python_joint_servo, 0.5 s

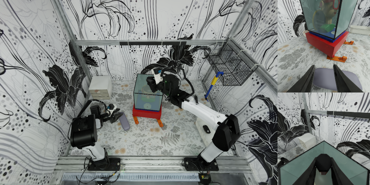R joints 36 96 82 2 -2 0, 429 13 344, 78 60 -20, 61 -79 0, 36. L joints 14 95 28 28 68 35, 328 232 100, 51 -82 -26, -85 -53 1, 44. Camera -137 80 901, 63 1 -77, 0 -100 -1
right.servo_j([0.633, 1.670, 1.431, 0.028, -0.032, -0.001])
right.gripper.move(0.036)
left.servo_j([0.247, 1.651, 0.490, 0.488, 1.185, 0.614])
left.gripper.move(0.044)

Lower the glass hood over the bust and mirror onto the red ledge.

right.servo_j([0.635, 1.678, 1.353, 0.172, -0.028, -0.005])
right.gripper.move(0.021)
left.gripper.move(0.045)
